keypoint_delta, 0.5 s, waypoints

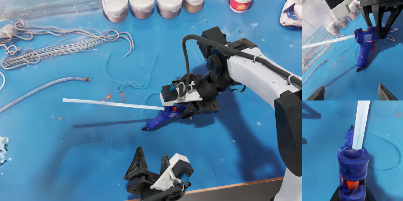R 63 854 305, -54 81 -23, -29 7 95, 25. L -13 810 177, -1 29 96, 79 59 -17, 68. Camera 904, -2 93 36, 100 2 0

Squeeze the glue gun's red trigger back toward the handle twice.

R501508500491503529506498481 L500500500500500500501499500
